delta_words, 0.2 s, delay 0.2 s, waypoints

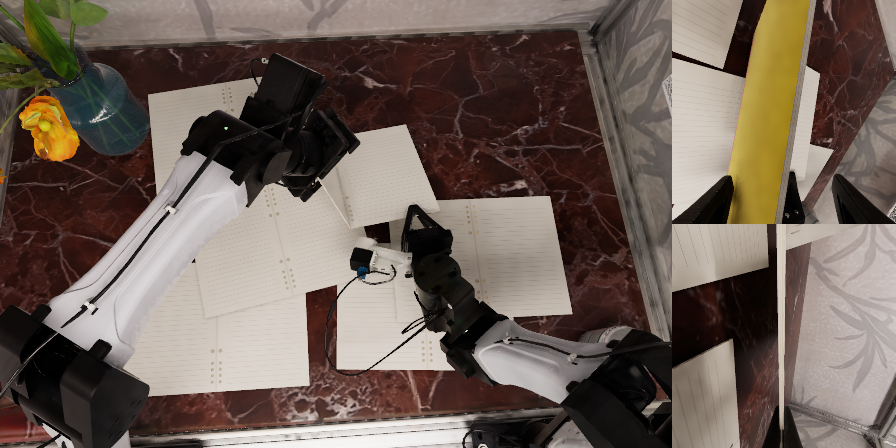R 138 684 216, -12 35 93, -9 -93 34, 2. L 11 602 274, 48 82 31, 64 -57 52, 72. Camera 758, 2 96 28, 100 -2 0

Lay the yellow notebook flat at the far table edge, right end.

R left 11 up 3 near 2 ccw 2 tipleft 2 close 2 L right 57 up 12 away 15 tipaway 5 cw 1 tipleft 1 close 2
